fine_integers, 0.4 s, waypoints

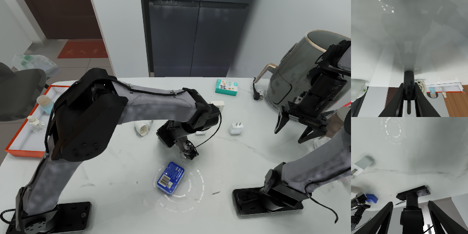R 160 -400 126, -27 19 -94, -53 -85 -2, 70. L 239 -7 32, 35 37 -86, -70 71 2, 20. Camera -84 -2 563, 60 -8 -79, -9 -100 4
15962,-39963,12582,-28762,8145,4845,7034,23898,-727,3196,-9984,24401,2946,2035

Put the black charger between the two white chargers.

15959,-39970,12581,-28780,8133,4853,6997,23853,-827,3166,-10152,24432,2821,5000
